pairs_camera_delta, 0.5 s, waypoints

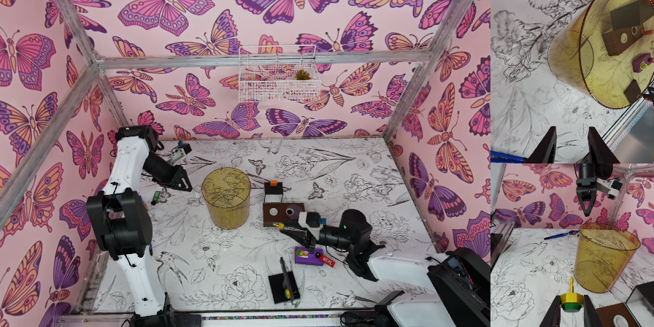R 115 184 764, -95 -13 27, 25 -83 49, 21. L -190 76 846, 53 55 65, 75 5 -66, 31. Camera 887, -2 -64 -77

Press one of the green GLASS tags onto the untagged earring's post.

R: position x=+52 y=+76 z=+19 rotation rx=-7.8 ry=-5.1 rz=-19.0 grip=-10 | L: position x=-56 y=+13 z=+51 rotation rx=-0.4 ry=-8.5 rz=+17.1 grip=+1
